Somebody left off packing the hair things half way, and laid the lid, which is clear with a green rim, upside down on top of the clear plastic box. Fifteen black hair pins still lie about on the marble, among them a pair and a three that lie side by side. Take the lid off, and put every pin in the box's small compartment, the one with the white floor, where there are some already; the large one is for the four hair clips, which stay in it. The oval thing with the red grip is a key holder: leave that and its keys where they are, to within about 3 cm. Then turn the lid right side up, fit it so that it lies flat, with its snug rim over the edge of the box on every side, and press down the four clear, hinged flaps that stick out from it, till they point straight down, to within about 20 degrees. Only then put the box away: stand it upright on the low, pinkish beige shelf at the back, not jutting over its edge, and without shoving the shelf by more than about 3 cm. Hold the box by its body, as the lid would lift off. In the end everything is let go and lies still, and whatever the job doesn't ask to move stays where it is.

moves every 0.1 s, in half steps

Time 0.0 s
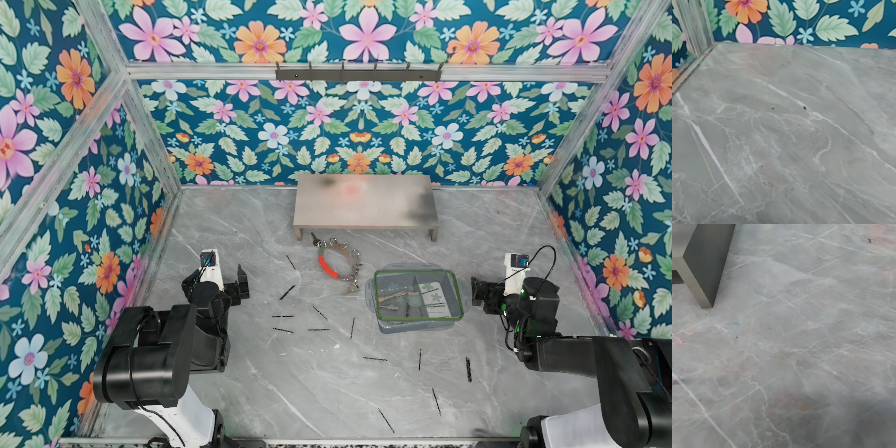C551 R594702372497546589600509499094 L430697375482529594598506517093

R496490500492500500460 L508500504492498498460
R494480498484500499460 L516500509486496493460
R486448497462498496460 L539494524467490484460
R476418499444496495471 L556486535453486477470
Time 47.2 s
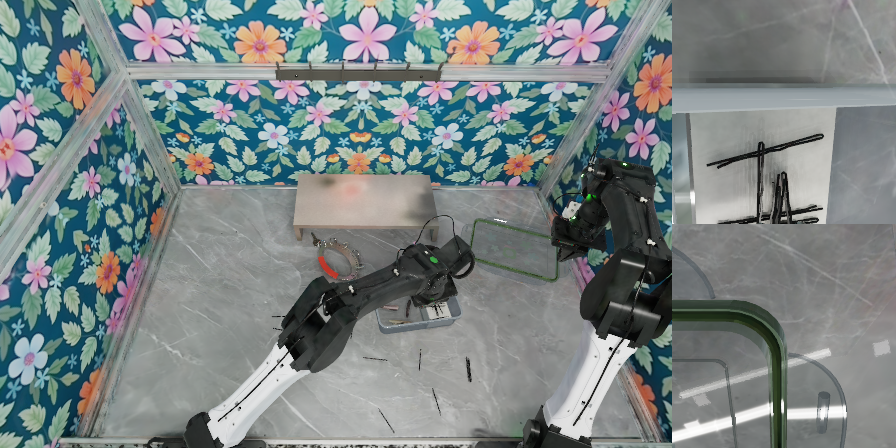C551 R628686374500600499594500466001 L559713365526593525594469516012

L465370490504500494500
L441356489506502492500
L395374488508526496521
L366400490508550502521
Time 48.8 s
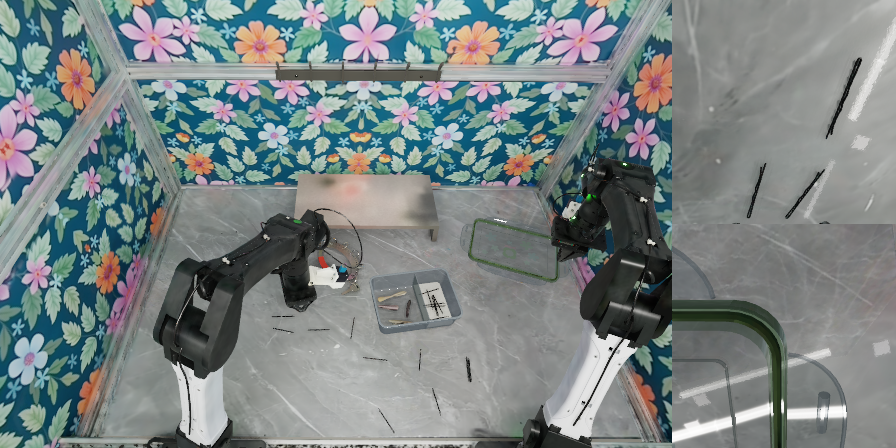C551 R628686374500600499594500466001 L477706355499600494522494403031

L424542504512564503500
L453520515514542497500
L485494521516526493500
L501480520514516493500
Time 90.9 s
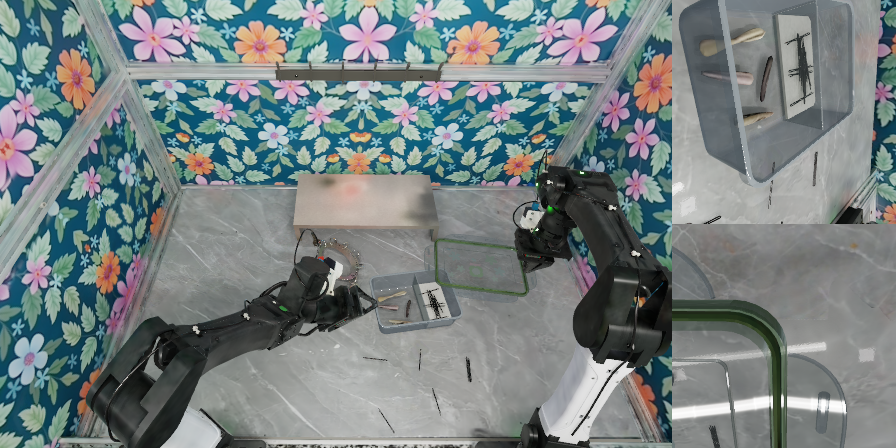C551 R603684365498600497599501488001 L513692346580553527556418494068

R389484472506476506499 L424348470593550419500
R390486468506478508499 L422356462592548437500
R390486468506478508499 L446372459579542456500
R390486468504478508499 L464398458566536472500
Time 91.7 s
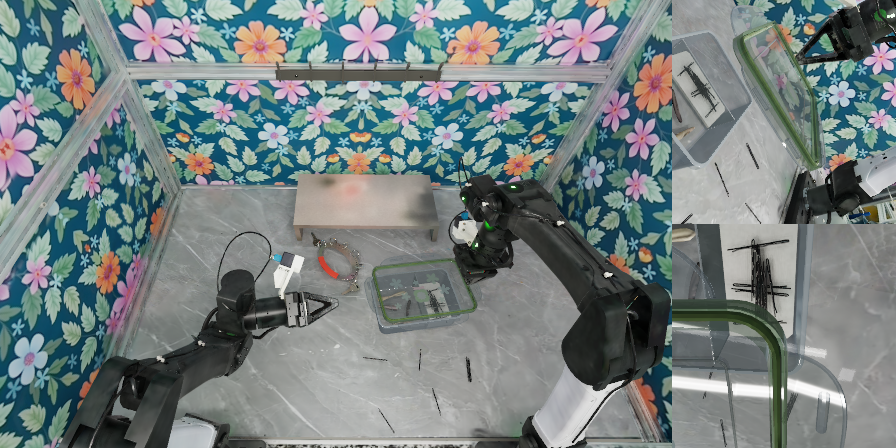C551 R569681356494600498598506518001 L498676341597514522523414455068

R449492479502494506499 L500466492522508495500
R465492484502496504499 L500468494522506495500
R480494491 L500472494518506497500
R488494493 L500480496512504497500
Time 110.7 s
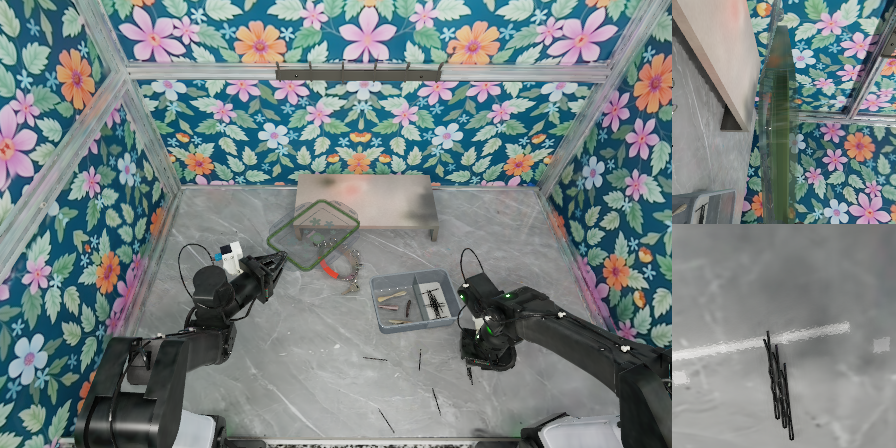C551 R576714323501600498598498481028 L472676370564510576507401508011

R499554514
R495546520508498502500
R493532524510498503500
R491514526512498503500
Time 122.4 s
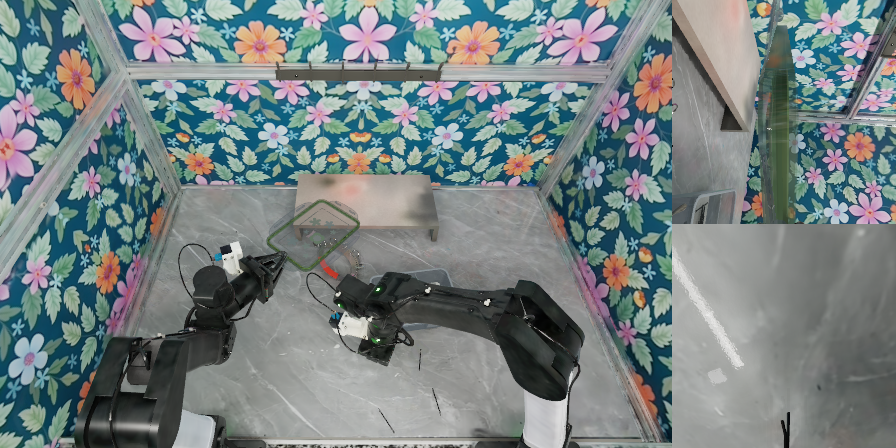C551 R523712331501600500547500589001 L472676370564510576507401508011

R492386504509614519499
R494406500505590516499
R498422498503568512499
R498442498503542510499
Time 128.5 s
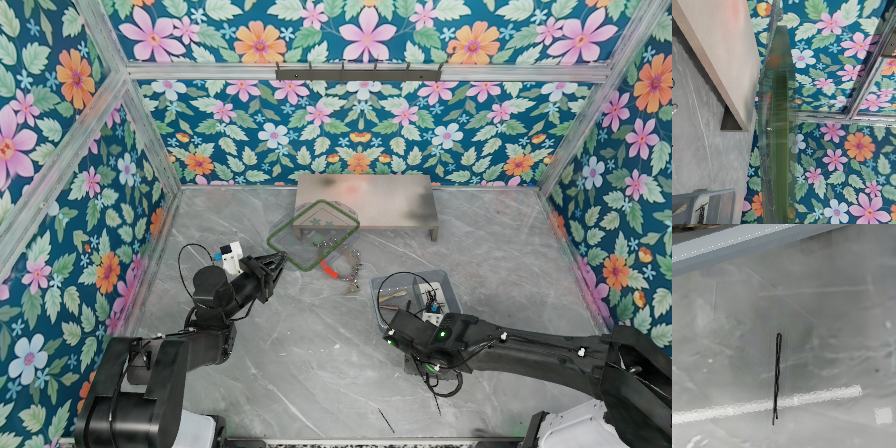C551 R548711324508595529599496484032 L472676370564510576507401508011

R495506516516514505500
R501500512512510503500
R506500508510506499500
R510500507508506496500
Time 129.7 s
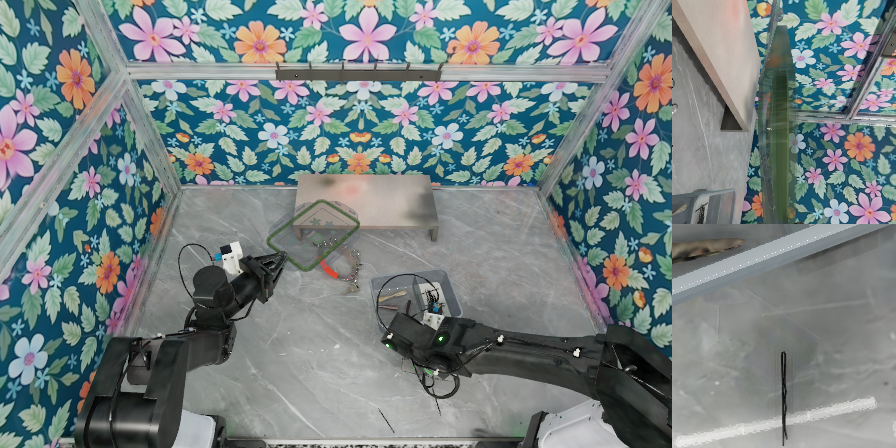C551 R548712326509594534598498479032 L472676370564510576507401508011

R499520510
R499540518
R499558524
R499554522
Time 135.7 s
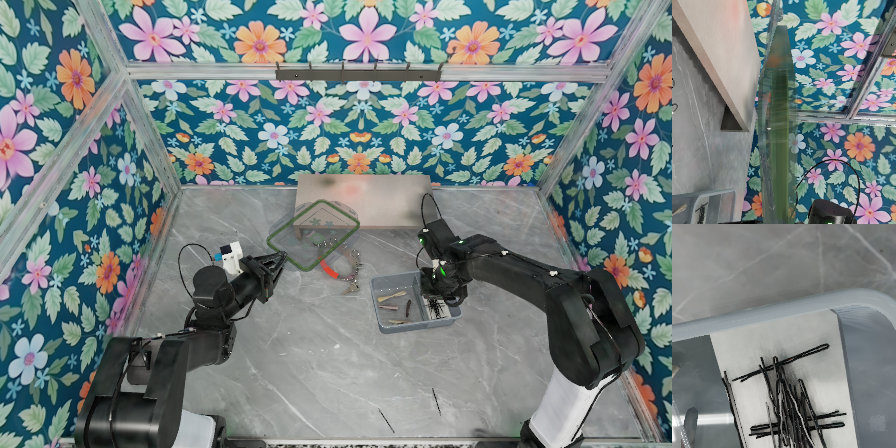C551 R560710365502597522600500494013 L472676370564510576507401508011

R503456486
R503416482
R498394464498498500500
R495392442498496502500
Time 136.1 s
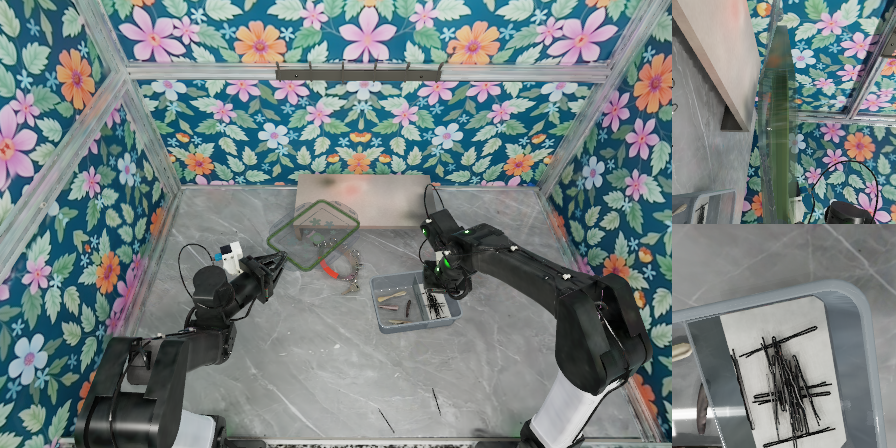C551 R560700363502598522600499494013 L472676370564510576507401508011

R492428391490490499519
R486462355482486497519
R484494325476482497511
R489514309470480494500
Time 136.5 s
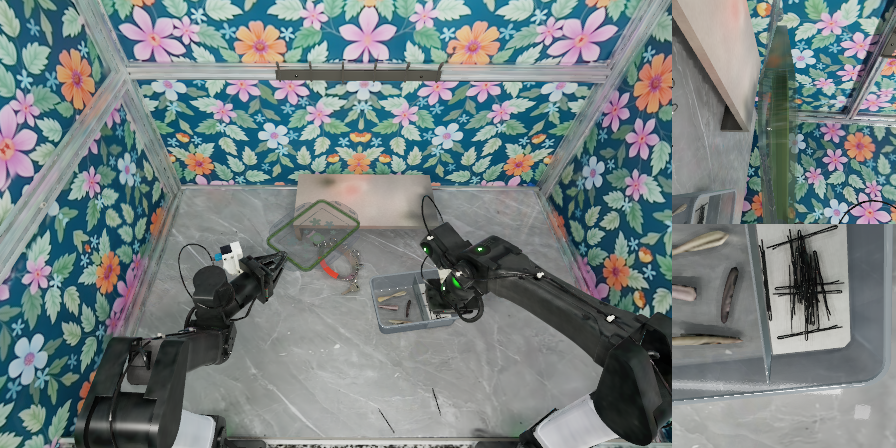C551 R557692343500598517600499505032 L472676370564510576507401508011

R492544317470482496500
R494570329472484496500
R496590354474490497500
R491594377482494499500
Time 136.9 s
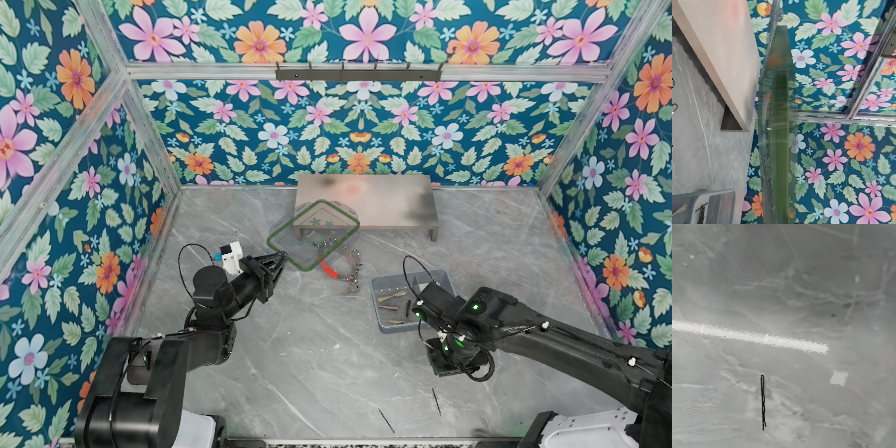C551 R556703316503600503598497519032 L472676370564510576507401508011

R486572421492500504500
R483550451498506506500
R485524481502510508500
R488512491502508506500
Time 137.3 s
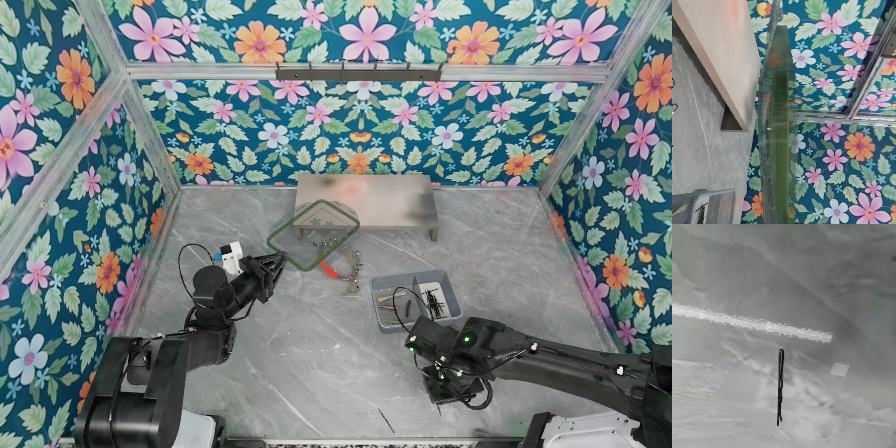C551 R554710308501600500598499520032 L472676370564510576507401508011

R496506494502506502500
R500506492
R504506492
R506506492
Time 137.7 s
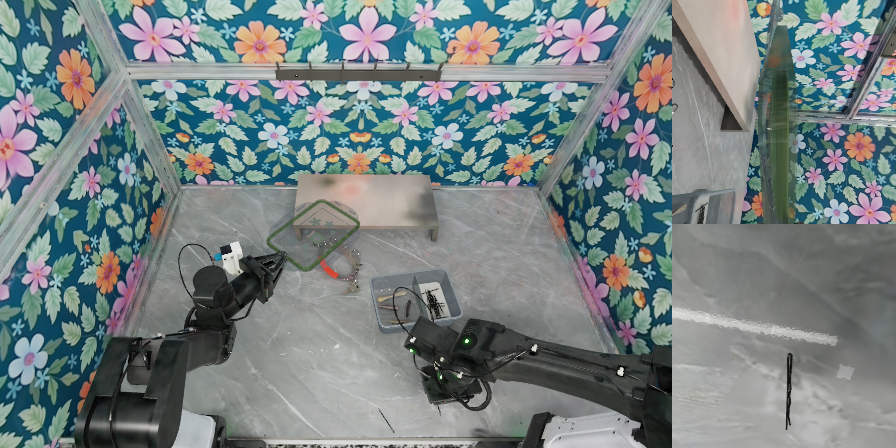C551 R554711308500600501598500518032 L472676370564510576507401508011

R506504494
R502502496
hold
hold
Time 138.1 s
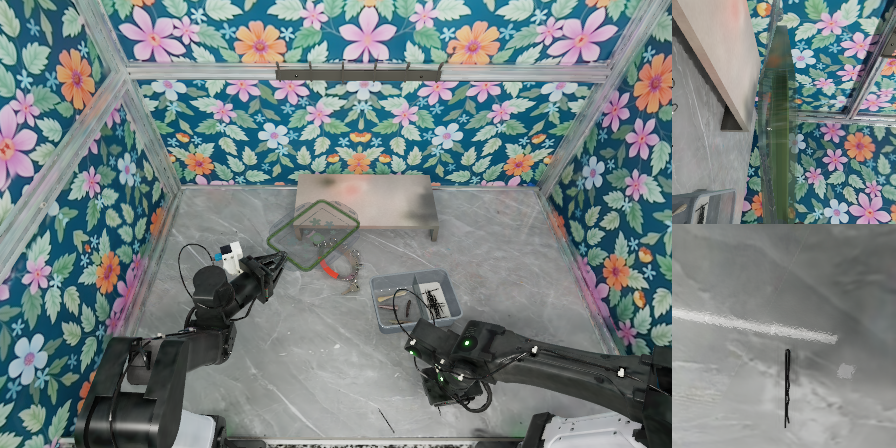C551 R554711307500600501598499518032 L472676370564510576507401508011

hold
R502512500
R500524502500502500500
R498544504
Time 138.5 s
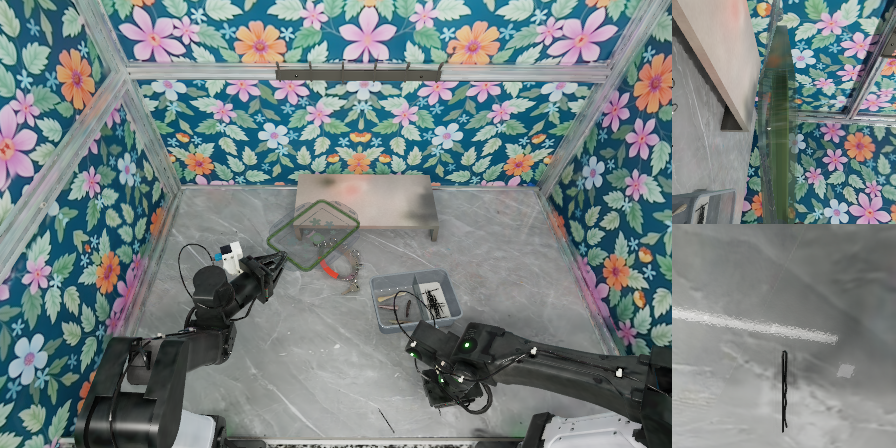C551 R554713307501600501598499517032 L472676370564510576507401508011

R492560508
R492556508
R489542509
R487520513
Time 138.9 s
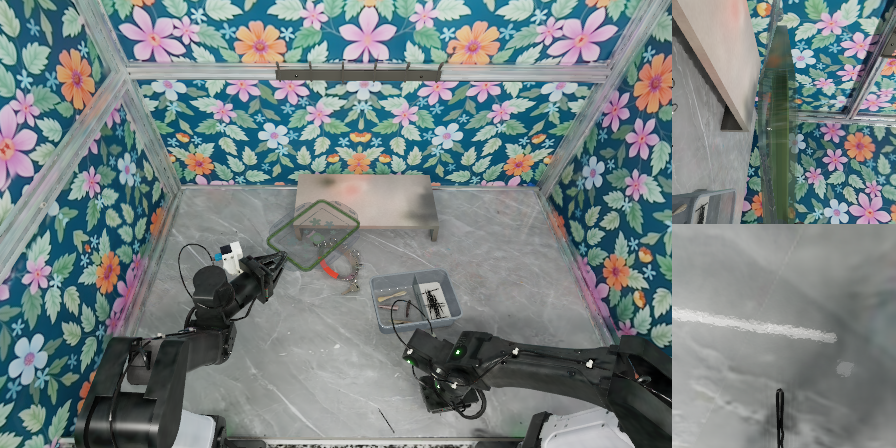C551 R554721306501600500598499517032 L472676370564510576507401508011

R489510511
R494508508
R498506504
R502506502
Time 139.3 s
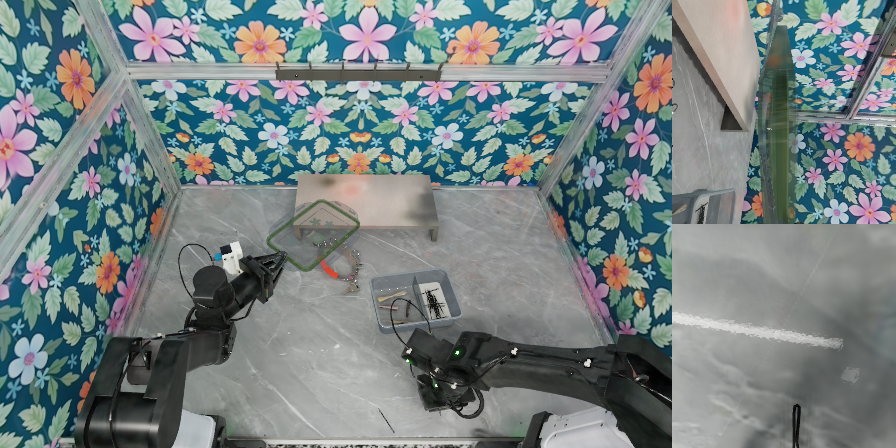C551 R553721307499600501599500517032 L472676370564510576507401508011

R502506502
R502506502
R502504502
hold
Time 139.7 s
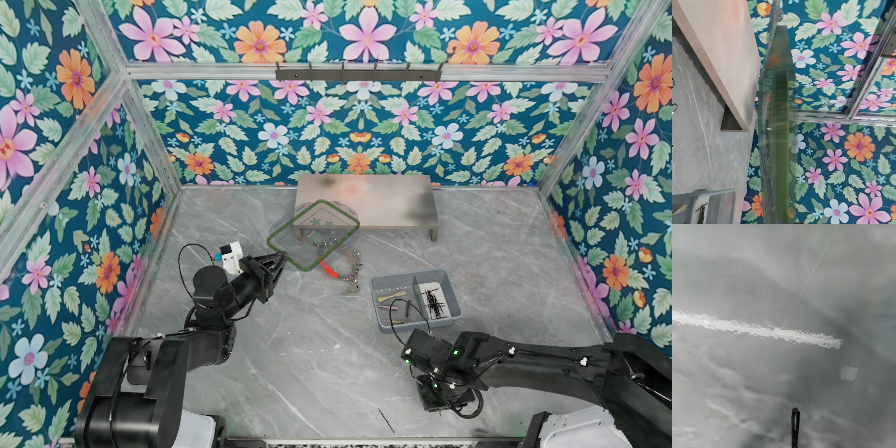C551 R553722307500600501599500517032 L472676370564510576507401508011

hold
R500502502500502498467
R500502502500502498467
R502502500498502498487
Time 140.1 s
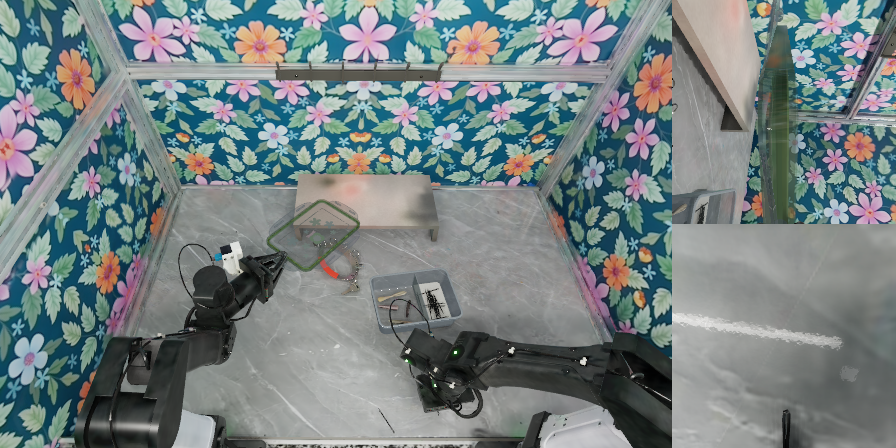C551 R553722307500600501599500517001 L472676370564510576507401508011

hold
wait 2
R502488500
R502474500
R500434506502500502500
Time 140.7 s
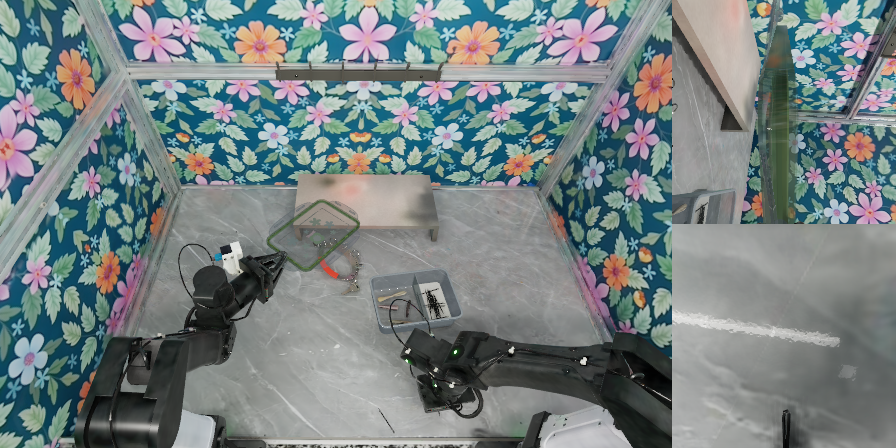C551 R554721307501600500599499517001 L472676370564510576507401508011

R495396516506502506500
R490370533509502513500
R496366540509502511500
R508400531
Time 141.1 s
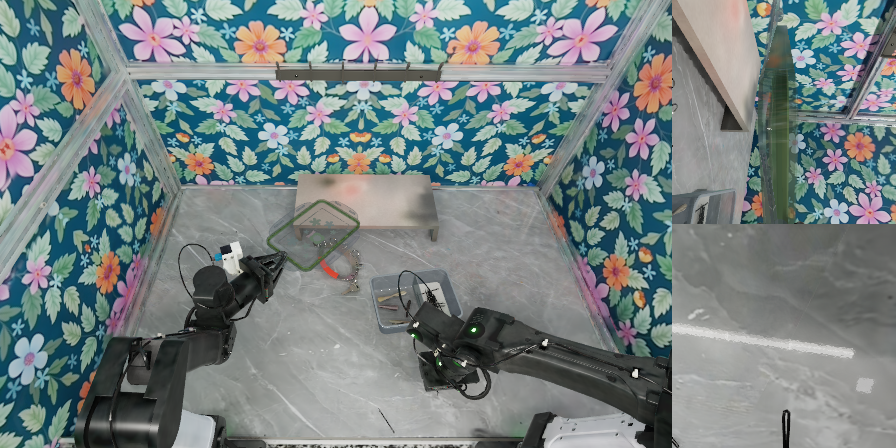C551 R550703314494600507599505513001 L472676370564510576507401508011

R513430517500496500499
R514460501498494498499
R510474497498494498499
R504480496500494502499
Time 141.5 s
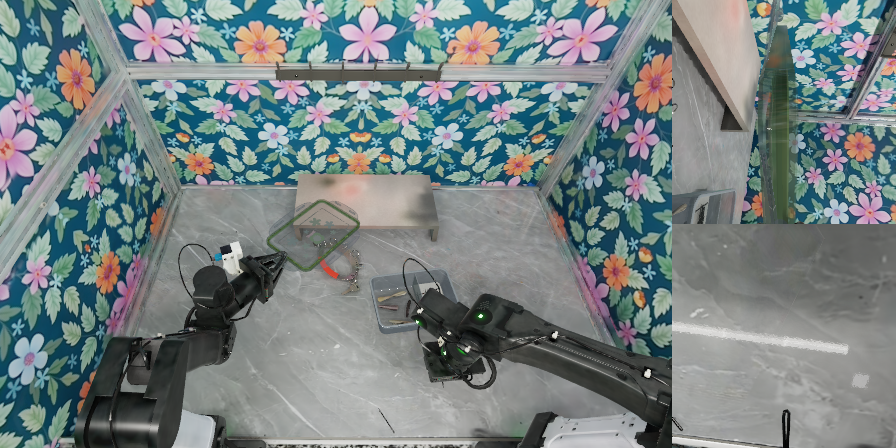C551 R552699315496600505599503513001 L472676370564510576507401508011

R498480500502494504499
R496480504504494504499
R496480504504496504499
R496480504504496504499
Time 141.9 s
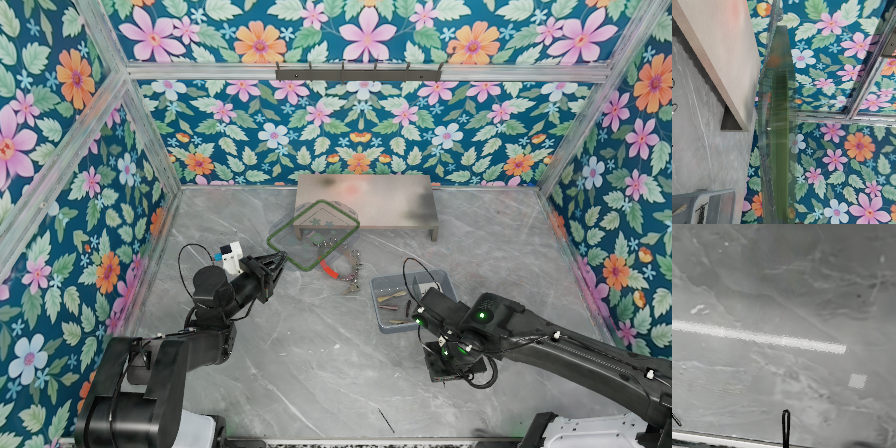C551 R552697315496600506599503514001 L472676370564510576507401508011

R496486502
R498494500
hold
hold
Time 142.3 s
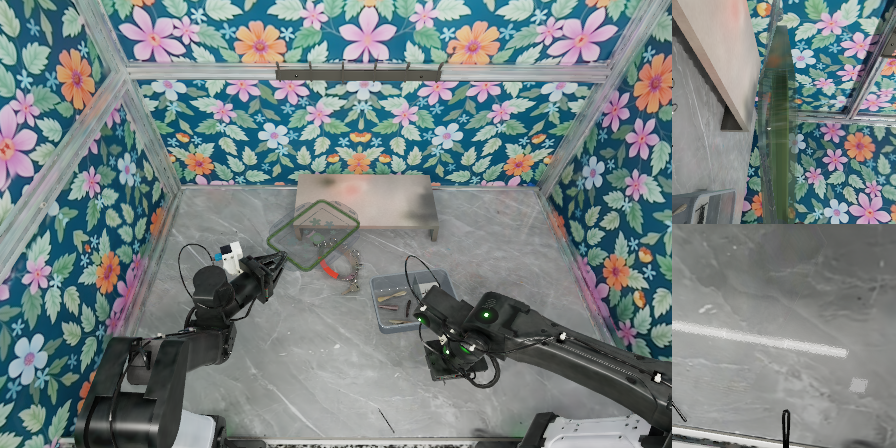C551 R552696315495600507599504515001 L472676370564510576507401508011

hold
R501500516
R504498530
R512496573504500500499
R516496605506498500499
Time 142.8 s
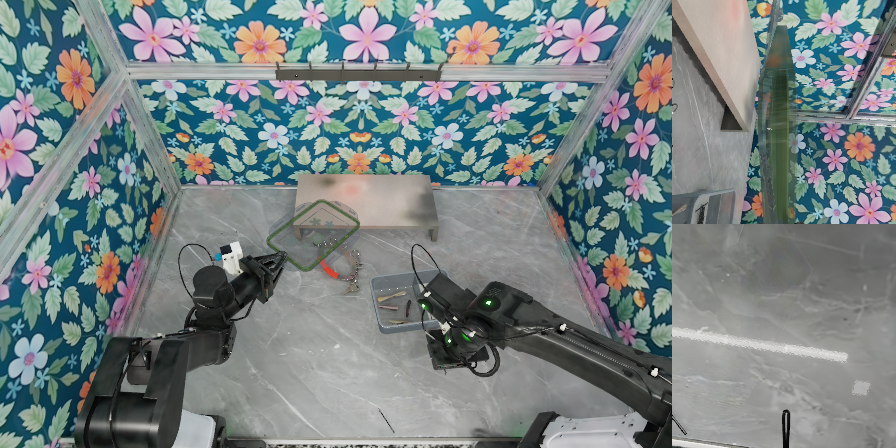C551 R554695322495600508599504513001 L472676370564510576507401508011

R522496639512494499499
R521494661516490501499
R519496665516486501499
R517500663516486499499
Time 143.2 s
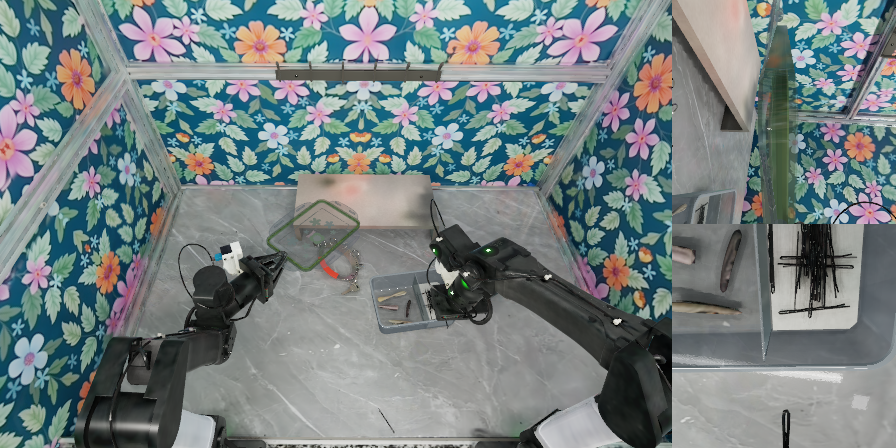C551 R559693346495599513599504511001 L472676370564510576507401508011

R511526629510486499499
R508550601506488498499
R503588560504492498499
R498610542504494500499
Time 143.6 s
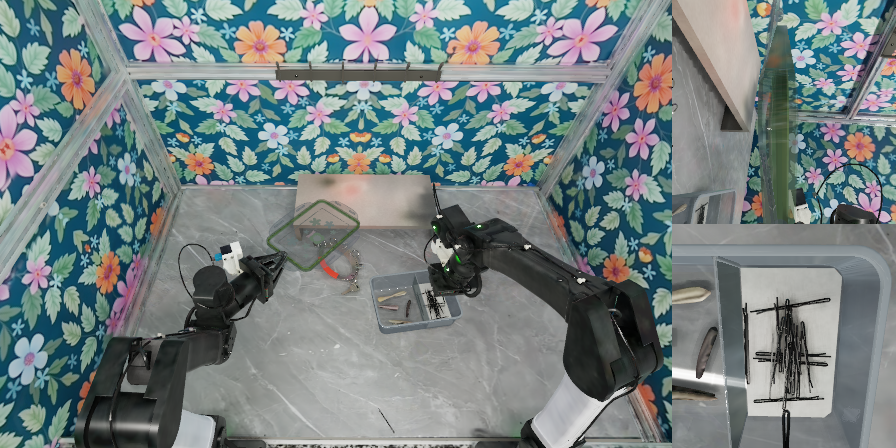C551 R561701361495599514599503515001 L472676370564510576507401508011

R494602528506496502499
R495586520
R495552518506500502499
R495530516506500502499
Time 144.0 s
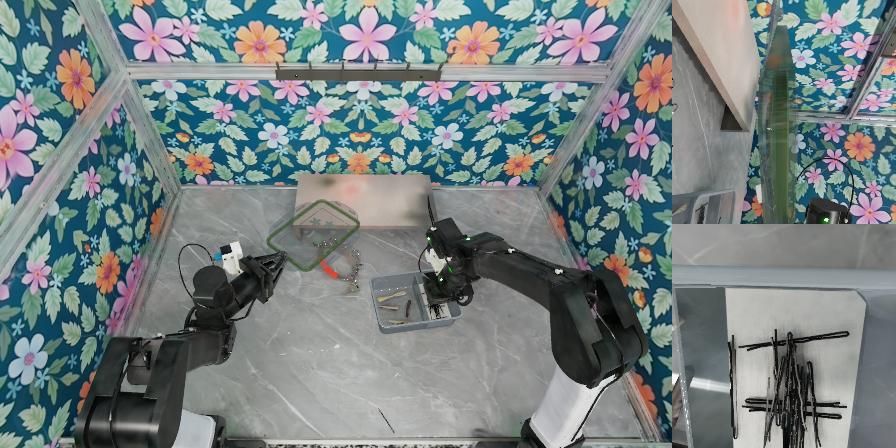C551 R560711363494599515599503517001 L472676370564510576507401508011

R498522508504500502514
R500522502500500500513
R502508496498500500510
R504492494
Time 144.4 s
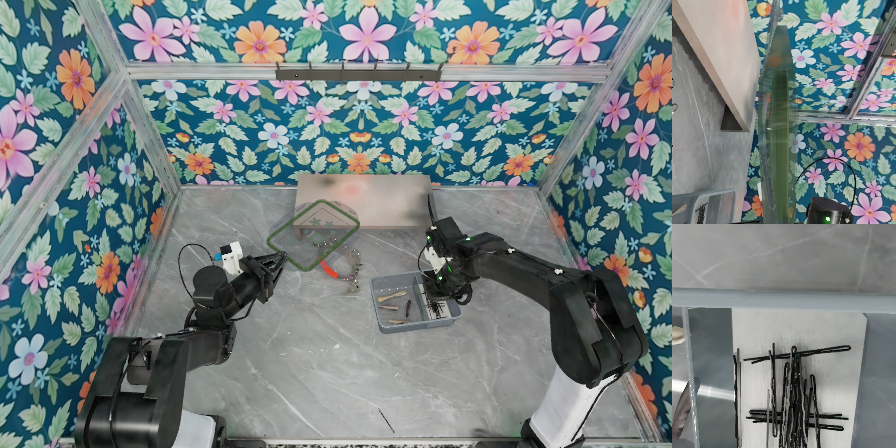C551 R560710364494598517598503517013 L472676370564510576507401508011

R503450488
R503410484
R490390469
R477390447502498500500
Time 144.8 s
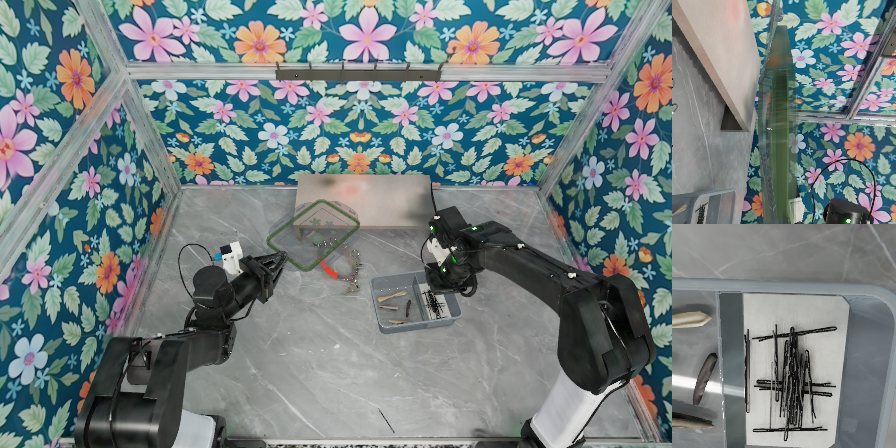C551 R560700363494598517598503517013 L472676370564510576507401508011

R458428399494492498520
R439464366488486493520
R431488344484480491510
R433502332483478487500
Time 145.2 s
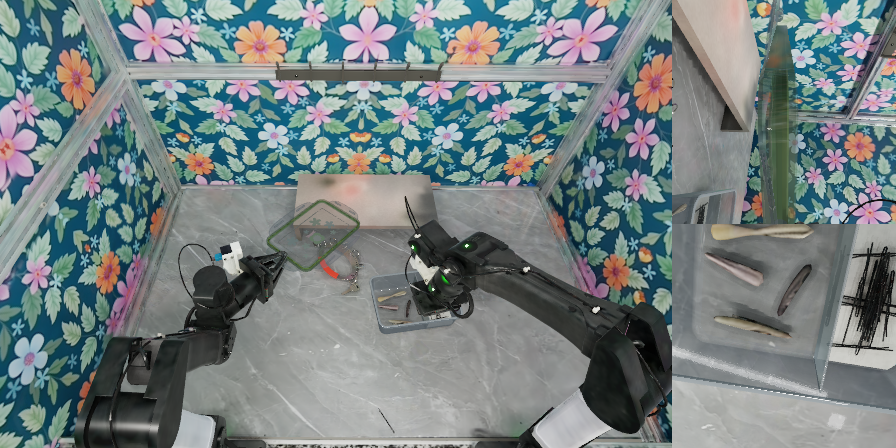C551 R547692343492599513595503532032 L472676370564510576507401508011

R435508332485478487500
R437510336485478485500
R445538347487482485500
R448564359489484487500
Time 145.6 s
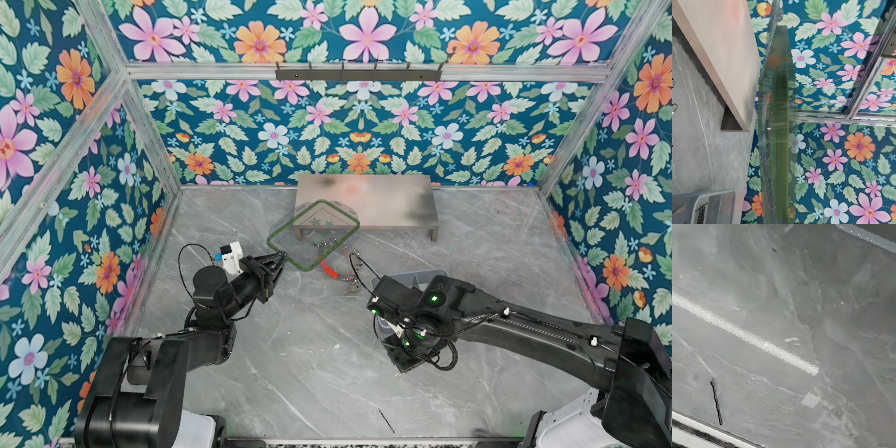C551 R533695317496600505586501550032 L472676370564510576507401508011

R459592379491490487500
R456604401492496492500
R460586434496504496500
R467562454498508502500
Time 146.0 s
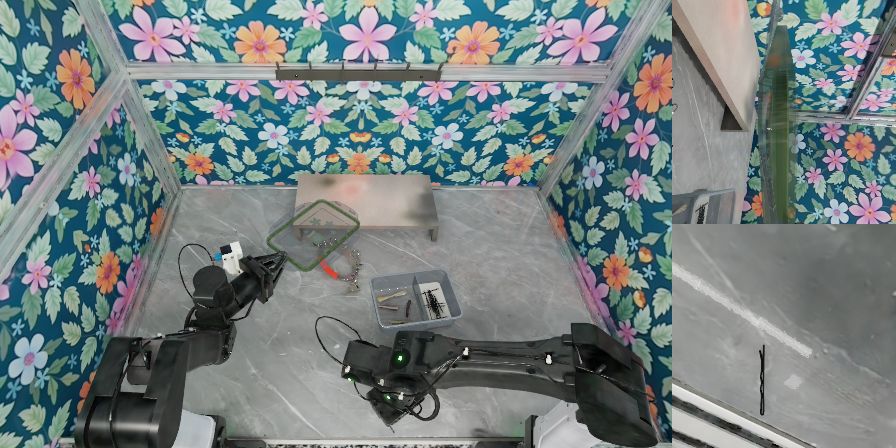C551 R528708301502600501582498557032 L472676370564510576507401508011

R477532479500510504500
R491520489500510502500
R500516492498508500500
R504514492498506496500
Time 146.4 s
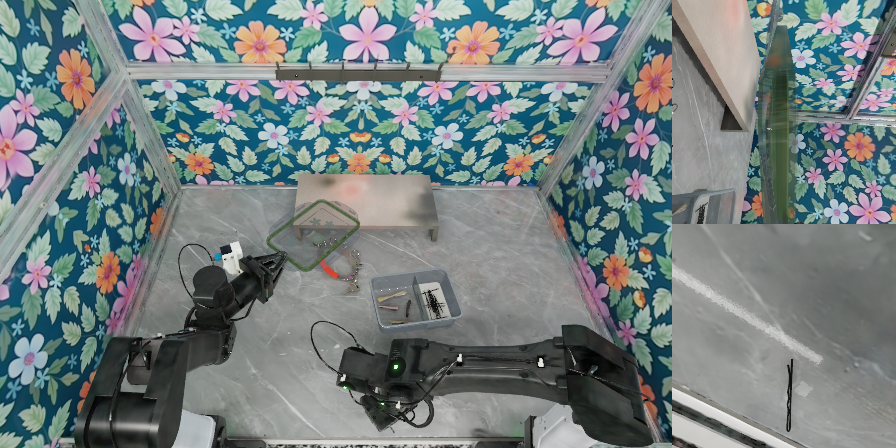C551 R525710300499600502583500555032 L472676370564510576507401508011

R509514490498504496500
R509514490498504496500
R508512492
R506508494
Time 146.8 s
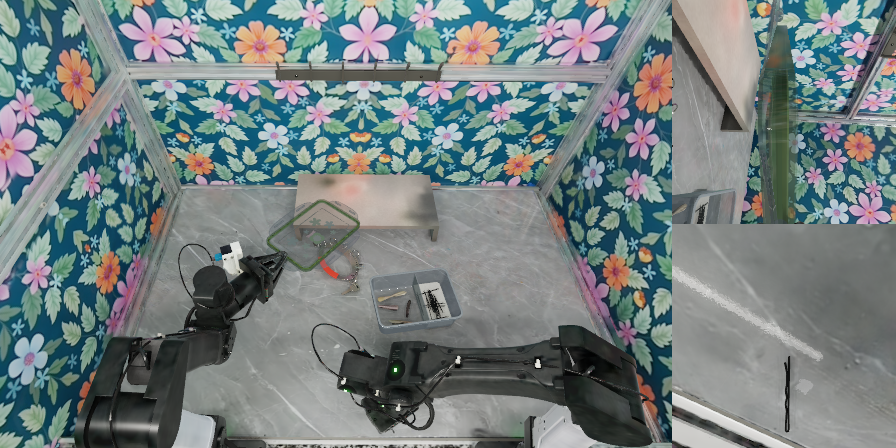C551 R526711299500600501584499554032 L472676370564510576507401508011

R502504498
hold
hold
hold
R500512498
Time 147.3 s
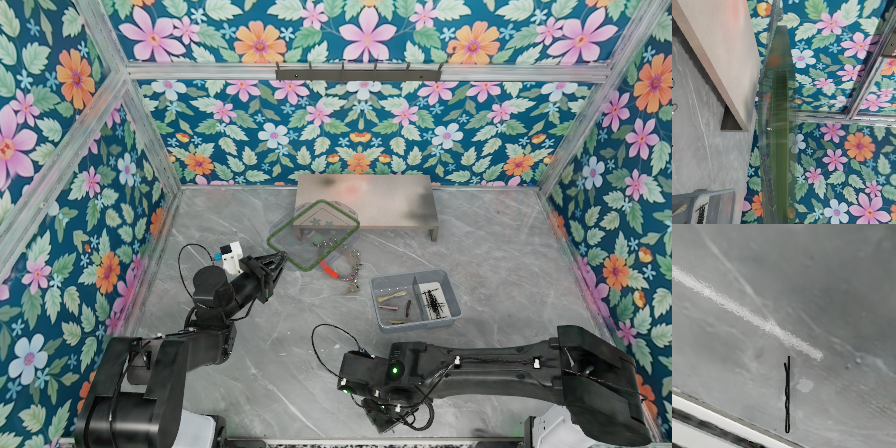C551 R526711299500600501585499553032 L472676370564510576507401508011

R500522498
R500544496
R498558498
R494550500
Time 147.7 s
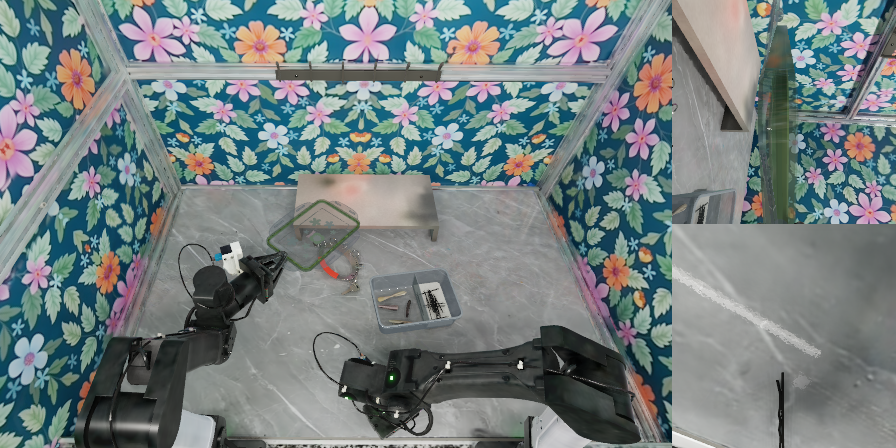C551 R528719298503600500584497554032 L472676370564510576507401508011

R488536503
R484514505502502506500
R486504505502502506500
R486502505
R486502505
R486502505
R486504505
R486502505
R486502505
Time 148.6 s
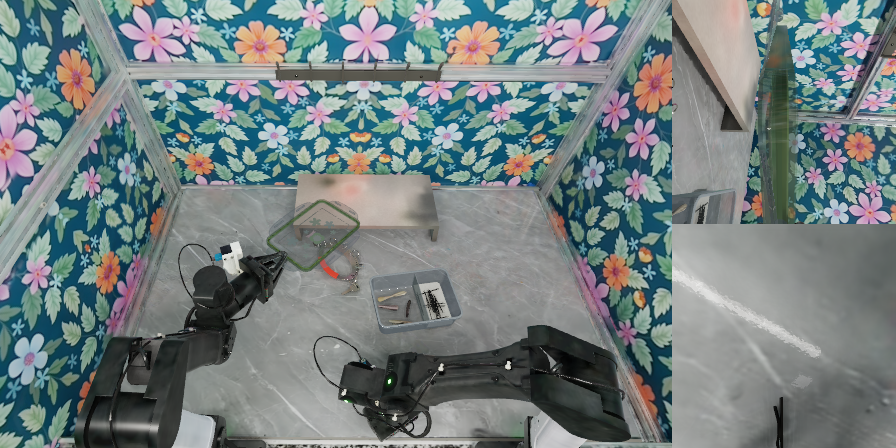C551 R528722297503600500585497553032 L472676370564510576507401508011

R486504505502500506467
R486502505502500506467
R492502504502500502488
hold
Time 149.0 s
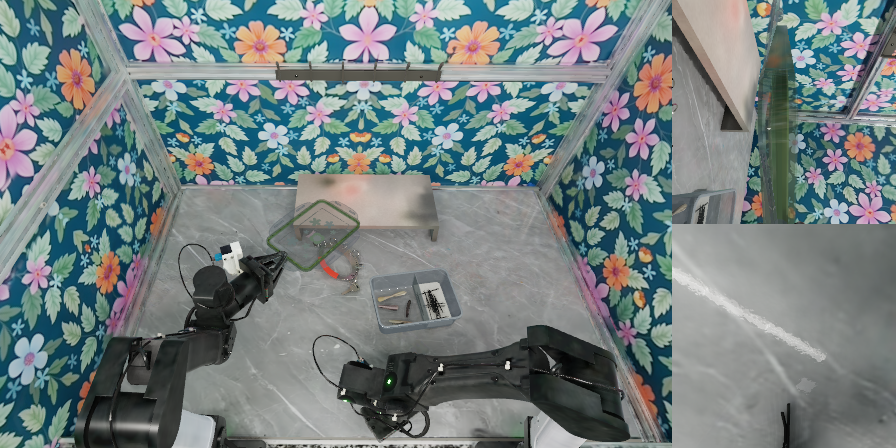C551 R526722298500600500585499553001 L472676370564510576507401508011

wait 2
R500486502
R500472502
R500426506504502502499
R501382512506506504499
R504340532512510509499
